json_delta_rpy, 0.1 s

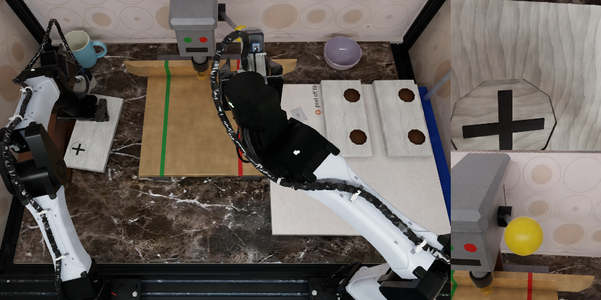R 393 -46 405, 96 7 -26, 8 -100 0, 63. L 482 391 31, 13 -11 -98, -8 -99 10, 91. Camera -6 -15 942, 39 1 -92, 0 -100 -1

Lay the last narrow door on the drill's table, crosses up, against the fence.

{"right": {"grip": 0.67}, "left": {"position": {"x": -4.4, "y": -4.7, "z": -0.2}, "rotation": {"roll": 0.0, "pitch": -0.5, "yaw": 0.3}, "grip": 1.00}}
